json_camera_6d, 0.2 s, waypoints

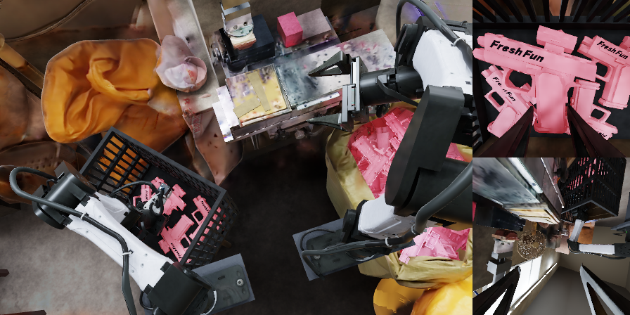R 147 -113 640, -83 6 56, -4 98 -17, 86. L -244 185 1104, 24 4 97, 86 46 -23, 48. Camera 694, -12 -32 -94
{"right": {"position": [0.147, -0.113, 0.640], "rotation": [0.556, 0.164, 0.815, -0.045, 0.985, -0.168], "gripper": 0.086}, "left": {"position": [-0.244, 0.185, 1.104], "rotation": [0.460, -0.885, -0.077, 0.856, 0.465, -0.226], "gripper": 0.048}}

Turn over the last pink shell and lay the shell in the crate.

{"right": {"position": [0.147, -0.113, 0.639], "rotation": [0.556, 0.165, 0.815, -0.046, 0.985, -0.168], "gripper": 0.086}, "left": {"position": [-0.233, 0.188, 1.113], "rotation": [0.456, -0.887, -0.080, 0.855, 0.461, -0.238], "gripper": 0.032}}
